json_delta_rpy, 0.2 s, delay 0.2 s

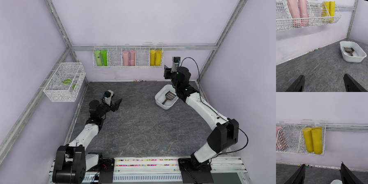R 504 -154 398, 99 11 -5, 11 -99 0, 54. L 369 199 238, 82 -57 -10, -57 -82 1, 67. Camera -118 58 896, 63 -1 -78, -1 -100 0

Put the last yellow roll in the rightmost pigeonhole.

{"done": true}
